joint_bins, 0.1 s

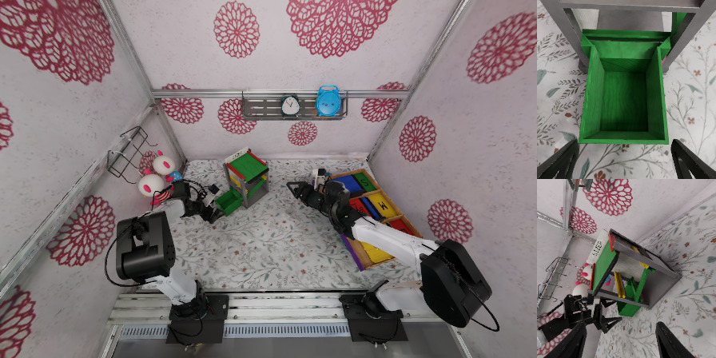R joints 30 84 47 23 -15 57, 369 -39 228, 68 69 -24, 23 -51 -83, 66. L joints 14 100 56 -22 36 51, 380 300 64, 46 -50 -74, -72 -69 2, 91. Camera -61 61 800, 64 0 -77, -1 -100 0

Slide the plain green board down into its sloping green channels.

130 135 130 137 126 139 180 127 124 134 119 128 127 254
